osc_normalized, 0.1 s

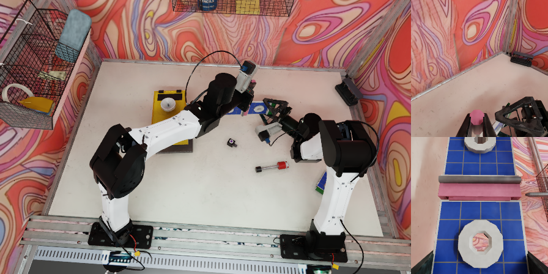R 463 -157 100, 65 76 1, -2 0 100, 78. L 447 -88 242, 75 -62 -24, -64 -77 -1, 12. Camera -87 24 853, 48 3 -88, 6 -100 0

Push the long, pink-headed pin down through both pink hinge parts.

[0.000, 0.000, 0.000, 0.000, 0.000, 0.000, 0.22, 0.000, 0.000, -0.002, 0.000, 0.000, 0.000, 1.00]
